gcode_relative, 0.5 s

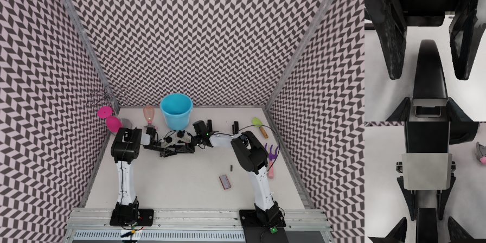R 367 88 58, 0 85 -53, 100 -1 -1, 55. L 366 115 12, -1 -92 -38, -100 0 2, 46. Camera -120 53 885, 64 2 -77, 1 -100 -2

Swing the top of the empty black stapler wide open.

T1 G91 G1 X-0.3 Y0.1 Z0.0 A0.0 B0.0 C0.0 S53.6
T2 G91 G1 X-0.3 Y0.0 Z-0.1 A0.1 B0.2 C0.0 S45.9
